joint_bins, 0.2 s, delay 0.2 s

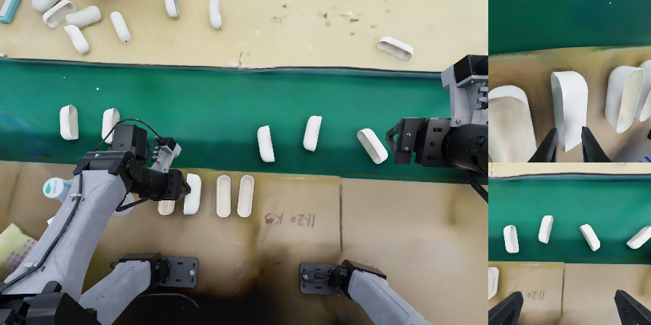R joints -13 75 98 -84 -6 -12, 272 -272 303, 48 1 -88, 1 -100 0, 92. L joints 4 77 44 -57 25 4, 201 178 59, 3 -41 -91, 0 -91 41, 25. Camera 103 16 702, 27 1 -96, 5 -100 0

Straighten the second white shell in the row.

128 128 128 128 128 128 255 126 128 126 131 128 126 73
